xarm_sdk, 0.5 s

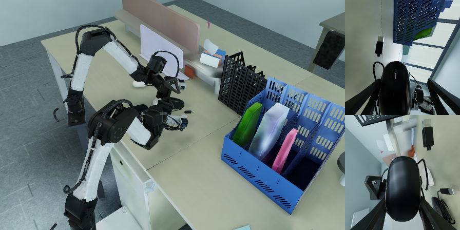R 407 102 132, 52 86 -4, -21 8 -97, 60. L 448 113 142, 37 -91 -21, 21 -14 97, 93. Camera 159 -808 911, 21 71 -67, 96 -29 0
right.set_servo_cartesian([407.0, 102.2, 132.4, -92.4, 13.0, -31.7])
right.set_gripper_position(544)
left.set_servo_cartesian([448.0, 113.2, 141.8, 102.1, 7.8, 23.6])
left.set_gripper_position(840)

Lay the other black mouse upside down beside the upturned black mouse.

right.set_servo_cartesian([375.0, 108.1, 129.9, -111.7, -2.7, -24.4])
right.set_gripper_position(177)
left.set_servo_cartesian([436.9, 256.6, 146.3, 120.8, -13.4, 35.4])
left.set_gripper_position(850)
